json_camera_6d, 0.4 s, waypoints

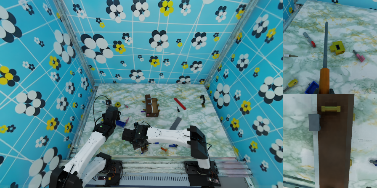R 1 317 759, 0 47 88, 94 -30 16, 70. L -211 122 813, -21 -29 93, 97 -17 17, 12. Camera 883, -1 -64 -77
{"right": {"position": [0.001, 0.317, 0.759], "rotation": [-0.336, -0.831, 0.444, 0.942, -0.296, 0.158], "gripper": 0.070}, "left": {"position": [-0.211, 0.122, 0.813], "rotation": [-0.111, -0.943, -0.313, 0.971, -0.170, 0.170], "gripper": 0.012}}

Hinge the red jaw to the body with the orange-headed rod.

{"right": {"position": [-0.001, 0.310, 0.762], "rotation": [-0.335, -0.859, 0.387, 0.942, -0.299, 0.151], "gripper": 0.071}, "left": {"position": [-0.212, 0.119, 0.814], "rotation": [-0.137, -0.928, -0.346, 0.969, -0.197, 0.146], "gripper": 0.000}}
